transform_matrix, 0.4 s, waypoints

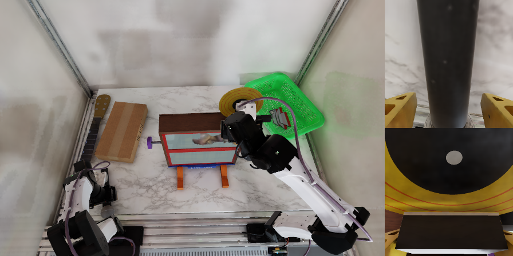R 298 -153 358, 82 -2 -57, 0 -100 3, 72. L 134 372 36, -1 -1 -100, 24 -97 1, 53. Camera -104 1 986, 52 0 -85, -2 -100 -1
right matrix: 0.566 -0.003 0.825 0.298 0.026 -0.999 -0.021 -0.153 0.824 0.033 -0.565 0.358; gripper: 0.072
left matrix: 0.971 0.240 -0.010 0.134 0.240 -0.971 -0.009 0.372 -0.012 0.006 -1.000 0.036; gripper: 0.053

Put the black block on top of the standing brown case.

right matrix: 0.518 0.031 0.855 0.299 0.021 -1.000 0.023 -0.149 0.855 0.007 -0.518 0.369; gripper: 0.061
left matrix: 0.971 0.240 -0.009 0.134 0.240 -0.971 -0.008 0.372 -0.011 0.006 -1.000 0.036; gripper: 0.054
